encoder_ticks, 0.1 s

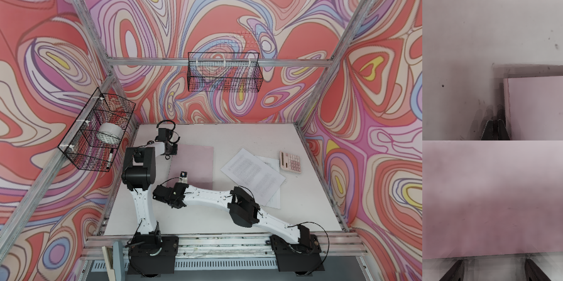R joints 74 154 139 -64 29 77, 230 202 16, 50 2 -86, -9 -99 -7, 57. L joints 0 123 78 -14 3 4, 508 295 16, 53 -5 -85, -9 -100 0, 5. Camera -115 72 873, 63 -2 -78, -2 -100 1
2892,3805,3625,1320,2379,2929,57,2044,3442,2940,1893,2079,2097,5

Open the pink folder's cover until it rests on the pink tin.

2892,3769,3591,1319,2366,2928,56,2046,3435,2945,1882,2078,2098,4
